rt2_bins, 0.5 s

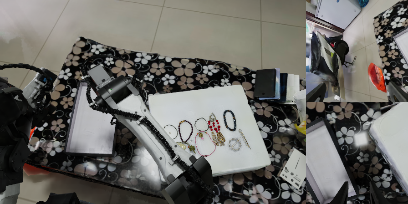R 332 126 166, 32 2 -95, -20 -98 -8, 33. L 254 362 331, 72 52 -46, -3 -65 -76, 94. Camera 63 -19 812, 44 10 -89, 22 -97 0

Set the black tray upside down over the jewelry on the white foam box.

0 137 162 96 118 110 167 167 122 134 130 145 126 132 0
